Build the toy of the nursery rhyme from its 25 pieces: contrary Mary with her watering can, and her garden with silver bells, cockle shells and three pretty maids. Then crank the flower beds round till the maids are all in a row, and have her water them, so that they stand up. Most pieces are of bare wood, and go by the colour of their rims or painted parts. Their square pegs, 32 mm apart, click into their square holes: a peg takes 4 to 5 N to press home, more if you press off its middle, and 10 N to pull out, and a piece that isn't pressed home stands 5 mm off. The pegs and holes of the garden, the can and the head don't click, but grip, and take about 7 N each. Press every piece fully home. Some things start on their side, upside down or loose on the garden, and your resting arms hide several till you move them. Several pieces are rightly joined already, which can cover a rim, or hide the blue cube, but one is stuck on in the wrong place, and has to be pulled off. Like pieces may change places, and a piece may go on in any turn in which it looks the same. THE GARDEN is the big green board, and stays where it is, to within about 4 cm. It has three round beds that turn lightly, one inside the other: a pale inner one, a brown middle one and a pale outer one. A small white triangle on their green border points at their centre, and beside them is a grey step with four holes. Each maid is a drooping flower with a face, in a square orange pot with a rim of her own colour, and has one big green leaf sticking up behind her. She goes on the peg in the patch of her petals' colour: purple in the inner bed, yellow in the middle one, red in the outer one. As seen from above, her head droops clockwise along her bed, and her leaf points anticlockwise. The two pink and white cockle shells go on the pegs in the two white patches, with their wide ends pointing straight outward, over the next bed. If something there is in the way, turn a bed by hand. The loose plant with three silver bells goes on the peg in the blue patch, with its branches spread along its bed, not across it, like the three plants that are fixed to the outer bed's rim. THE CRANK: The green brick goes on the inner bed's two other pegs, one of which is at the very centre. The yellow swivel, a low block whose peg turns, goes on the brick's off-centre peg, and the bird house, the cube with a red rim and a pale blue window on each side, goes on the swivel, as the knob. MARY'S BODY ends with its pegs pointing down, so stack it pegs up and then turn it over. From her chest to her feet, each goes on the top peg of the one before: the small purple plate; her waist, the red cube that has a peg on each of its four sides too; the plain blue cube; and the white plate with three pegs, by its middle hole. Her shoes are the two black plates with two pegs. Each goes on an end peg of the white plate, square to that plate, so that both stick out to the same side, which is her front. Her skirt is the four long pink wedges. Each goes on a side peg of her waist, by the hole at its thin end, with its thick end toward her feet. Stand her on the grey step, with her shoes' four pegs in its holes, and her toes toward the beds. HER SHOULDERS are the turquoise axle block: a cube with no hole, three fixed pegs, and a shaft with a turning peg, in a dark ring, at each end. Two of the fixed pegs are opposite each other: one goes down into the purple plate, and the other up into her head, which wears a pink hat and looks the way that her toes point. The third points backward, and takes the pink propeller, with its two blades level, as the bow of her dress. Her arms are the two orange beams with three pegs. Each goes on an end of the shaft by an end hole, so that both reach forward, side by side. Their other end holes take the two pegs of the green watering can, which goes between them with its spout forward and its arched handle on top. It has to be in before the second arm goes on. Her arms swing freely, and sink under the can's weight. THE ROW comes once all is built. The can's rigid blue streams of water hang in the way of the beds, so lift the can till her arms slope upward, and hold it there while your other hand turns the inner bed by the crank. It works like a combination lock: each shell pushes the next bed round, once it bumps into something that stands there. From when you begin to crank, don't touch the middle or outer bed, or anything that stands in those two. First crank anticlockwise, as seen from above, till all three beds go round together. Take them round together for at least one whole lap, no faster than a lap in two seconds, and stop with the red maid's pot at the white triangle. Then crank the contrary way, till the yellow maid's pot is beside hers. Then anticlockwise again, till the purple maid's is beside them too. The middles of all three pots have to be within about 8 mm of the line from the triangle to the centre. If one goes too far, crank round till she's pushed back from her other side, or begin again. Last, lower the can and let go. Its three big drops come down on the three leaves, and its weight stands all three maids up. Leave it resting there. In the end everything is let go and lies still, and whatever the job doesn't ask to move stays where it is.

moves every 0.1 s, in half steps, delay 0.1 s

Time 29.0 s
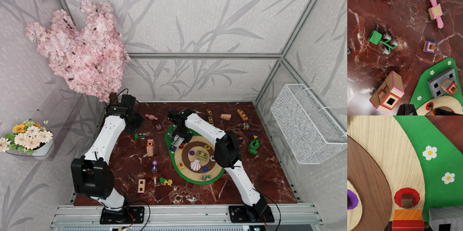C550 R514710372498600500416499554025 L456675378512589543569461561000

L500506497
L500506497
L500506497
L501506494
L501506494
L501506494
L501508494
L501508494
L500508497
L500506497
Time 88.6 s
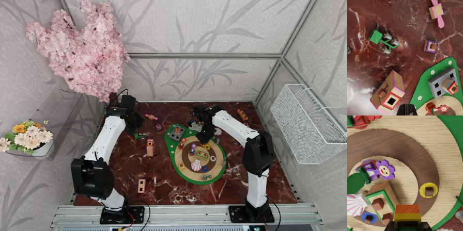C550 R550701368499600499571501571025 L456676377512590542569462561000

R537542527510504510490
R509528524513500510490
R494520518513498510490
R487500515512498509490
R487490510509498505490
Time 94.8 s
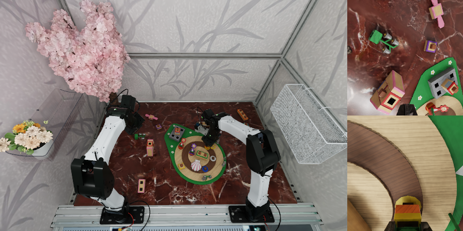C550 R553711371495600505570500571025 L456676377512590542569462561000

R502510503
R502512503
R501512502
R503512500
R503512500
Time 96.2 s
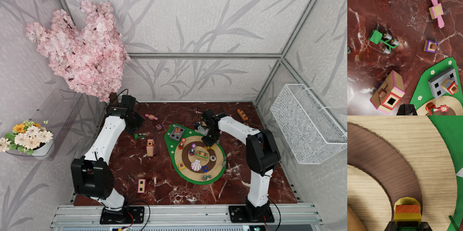C550 R553712371495600506570500571025 L456676377512590542569462561000

R502508499
R502508499
R500506500
R500506500
R500506500
R500506500
R500506500
R500506500
R500506500
R500506500
R500506500
R500506500
R500506500
R500506500
R500508500
R500510500
R502520493494500499490
R507530487490500497490
R511542479485500494490
R513552472481500492490
R517554466480500490490
R519562460477500490490
R519562460477500490490
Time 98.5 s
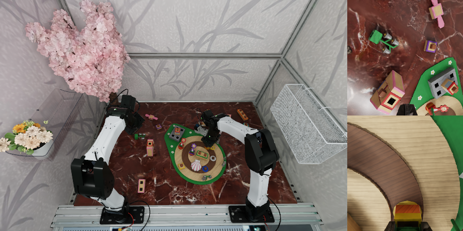C550 R553713371496600505570500571025 L456676377512590542569462561000

R519562460477500490490
R513546472484500492490
R509530483489500496490
R505516491494500499490
R503504498498500501490
R503504498
R503504498
R503504498
R503504498
R503504498
R503504498
R503504498
R503504498
R503504498
R503504498
R503504498
R503504498
R500504497
R500504497
R502502499500500500525
R501502502501500502525
R502480499500500503522
R501448502
R501408504507498505500
R500376510511498507500
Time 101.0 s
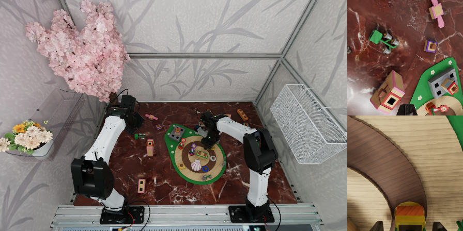C550 R553712371497600502570501571049 L456676377512590542569462561000

R503336513519494511505
R507306512523490513505
R514284514530482515500
R521278514534474517500
R533288512535460513500
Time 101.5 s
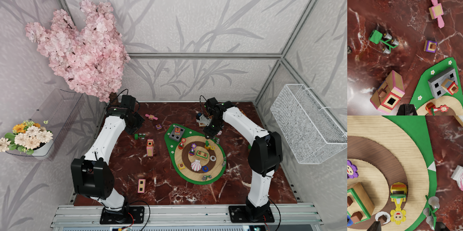C550 R553685378491598515567495574053 L456676377512590542569462561000

R540298512539450510500
R546328517541438504500
R549360520540428496500
R547416527531420488500
R542458538526416482500
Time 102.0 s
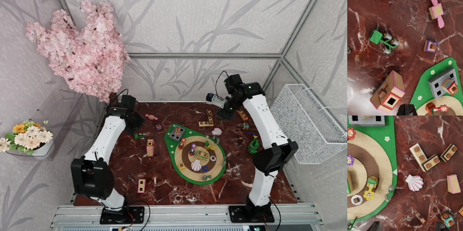C550 R563655386480592535541476588053 L456676377512590542569462561000

R539512546516412478500
R538542549510410477500
R531578547501412482500
R523602543495414487500
R511620527487424493500
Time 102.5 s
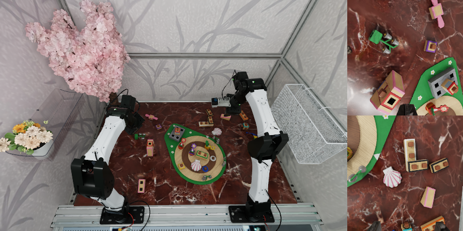C550 R572671398478595522493476597053 L456676377512590542569462561000

R499628518483432498500
R488620504480446503500
R481616495477456506500
R477598487478468507500
R475582481479478506500
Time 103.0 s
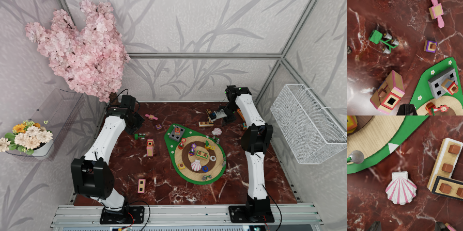C550 R573703400477597494463496593053 L456676377512590542569462561000

R479548483487486505500
R477526487492488506500
R479496493499492506500
R483478495502494506500
R486474495504496505500
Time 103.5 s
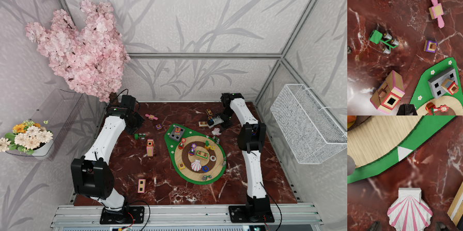C550 R571711399477597489459501591053 L456676377512590542569462561000

R489474496504496505500
R489474496504496505500
R489474493
R489472493
R489472493
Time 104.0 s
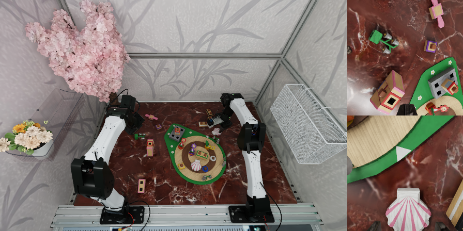C550 R571711399477597489459501591053 L456676377512590542569462561000

R489470493
R488470494
R489470493
R489468493
R488468494
R488468494
R488468494
R488468494
R489468493
R488468494
R488468494
R489468493
R488468494502498506500
R488468494
R488468494
R489468493
R489468493
R488468494
R488468494
R489468493
R489468493
R489468493
R488468494
R488468494
R491468495
R491470495
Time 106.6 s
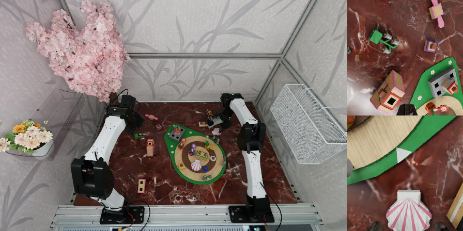C550 R571711399476596489459501591053 L456676377512590542569462561000

R491470495
R491470495
R493470495
R493470495
R492470496
R492472496
R492472496
R492474493
R492474493
R492474493
R483492491
R473508485501498502500
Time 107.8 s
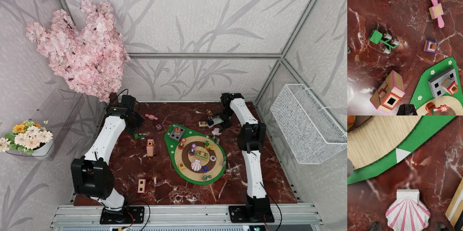C550 R570713398476596487459502591053 L456676377512590542569462561000

R469520486
R469508496510498503500
R478490507514500502500
R486482511514502502500
R500500500500500500500
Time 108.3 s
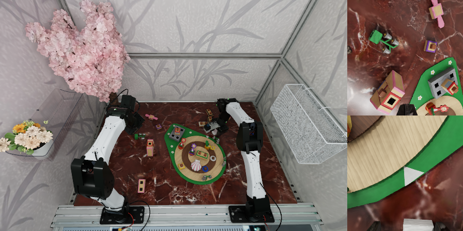C550 R567719395477596483457505590053 L456676377512590542569462561000

R500500500
hold
hold
hold
hold
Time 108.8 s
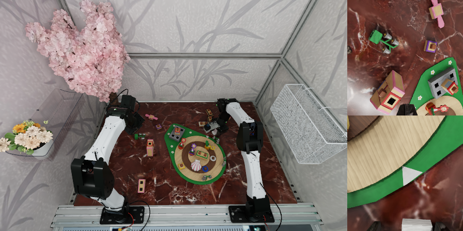C550 R567719395477596484457505590053 L456676377512590542569462561000

R498492501502502499500
R497488505504504499500
R495488509509504498500
R493486513512506499500
R494490512512506499500
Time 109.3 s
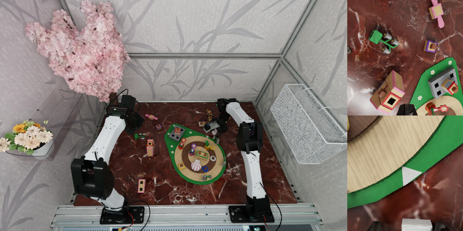C550 R567719395476596484459505591053 L456676377512590542569462561000

R494494512512504499500
R495494514510502500500
R495494514510502500500
R495494514510502500500
R494494512510502500500
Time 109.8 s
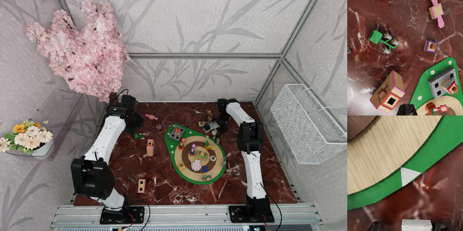C550 R567719395476596485460504591053 L456676377512590542569462561000

R495494514510500500500
R495494514510500500500
R495494514509500498500
R495494514509500498500
R495494514509500498500
R495494514510500500500
R495494514509500498500
R495492514509500498460
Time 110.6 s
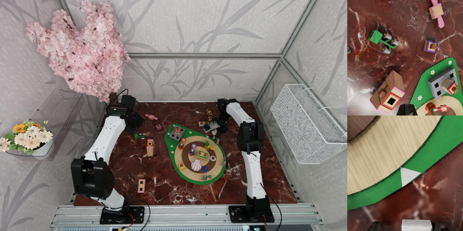C550 R567719396476596486460503591053 L456676377512590542569462561000

R496488508507500499460
R498488504504502499464
R502490503503502500473
R502490503503502500474
R502490503503502500473
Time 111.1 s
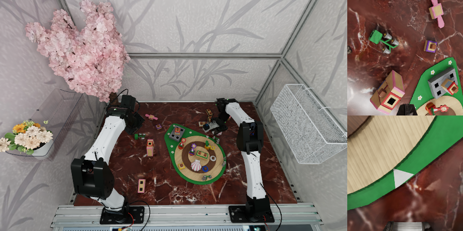C550 R566719397476596488459502591027 L456676377512590542569462561000

R502490503
R502490503
R502490503
R502490503
R502490503
R501490502
R501490502
R501492502
R501492502
R501490502
R501490502
R501490502
R500492500
R501490502
R501492502
R500490500
